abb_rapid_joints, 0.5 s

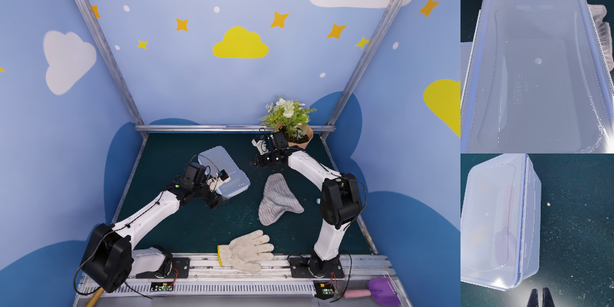R joints 20 107 84 -31 -27 5, 423 -68 142, 33 59 -74, 48 -78 -41, 0. L joints -29 73 48 -22 25 27, 264 78 145, 33 -66 -68, -90 -44 -1, 84. Camera -124 52 876, 64 -1 -77, 0 -100 1
T_ROB_R: MoveAbsJ [20.1,107.5,84.1,-31.5,-27.1,4.6], vmax, fine, tool0;
T_ROB_R: g_MoveTo 0.0;
T_ROB_L: MoveAbsJ [-28.9,73.2,47.5,-21.8,24.9,26.9], vmax, fine, tool0;
T_ROB_L: g_MoveTo 83.5;

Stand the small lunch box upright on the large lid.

T_ROB_L: MoveAbsJ [-17.9,84.9,58.7,-25.8,32.5,36.4], vmax, fine, tool0;
T_ROB_L: g_MoveTo 42.8;
